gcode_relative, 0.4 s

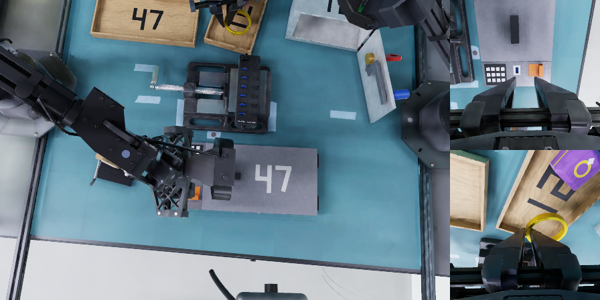R 200 41 55, -21 -7 -97, 27 -96 1, 5. L -174 79 116, 0 -26 -96, -100 -3 0, 25. Camera -250 14 790, 20 1 -98, 8 -100 1

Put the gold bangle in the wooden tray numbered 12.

T1 G91 G1 X2.1 Y1.0 Z-15.1 A-2.2 B-0.4 C0.5 S0.0
T2 G91 G1 X0.0 Y0.0 Z0.0 A0.0 B0.0 C0.0 S24.2
